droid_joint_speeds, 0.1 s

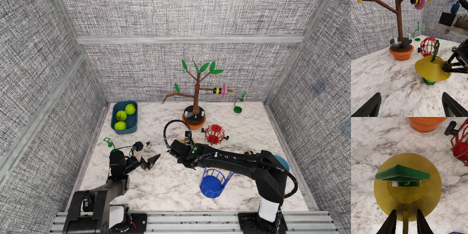R joints 60 107 80 -43 30 55, 285 17 107, 59 0 -81, -1 -100 -1, 29. L joints 3 71 9 50 50 9, 286 187 149, 66 -74 -13, -75 -67 0, 83. Camera -123 70 887, 64 0 -77, 0 -100 -1

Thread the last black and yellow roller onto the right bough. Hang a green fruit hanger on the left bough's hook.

[0.00, -0.08, 0.42, -0.51, 0.00, 0.00, 0.68, 0.31, -0.75, -0.13, -0.64, -0.31, -0.04, 0.21]
